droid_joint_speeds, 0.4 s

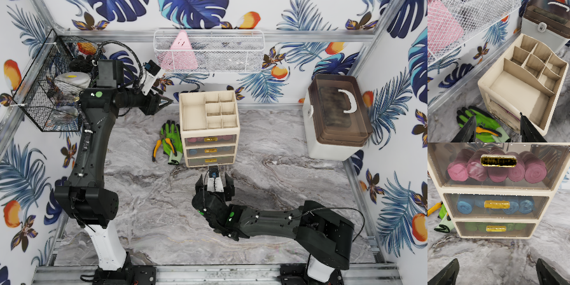R joints 65 101 54 13 57 27, 305 14 146, 94 6 -33, 7 -100 4, 82. L joints -3 112 128 -58 40 28, 486 175 353, 53 -66 -53, -77 -64 4, 49. Camera -86 26 944, 56 -1 -83, -1 -100 1

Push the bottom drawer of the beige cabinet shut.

done
